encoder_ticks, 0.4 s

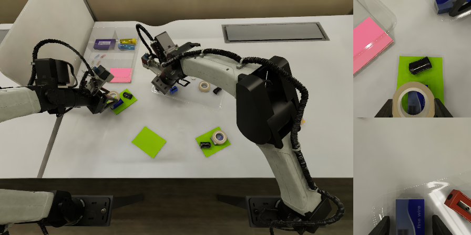R joints 38 143 119 -39 -8 -14, 449 70 16, 27 38 -88, 81 -59 -1, 47. L joints 4 95 47 -11 28 42, 373 253 52, 49 -45 -75, -71 -70 -5, 46. Camera 59 -7 541, 42 2 -91, 0 -100 -3
2479,3678,3405,1602,1961,1887,47,2088,3124,2586,1925,2371,2523,46

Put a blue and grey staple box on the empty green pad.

2482,3671,3400,1602,1967,1886,47,2086,3151,2573,1930,2371,2520,35
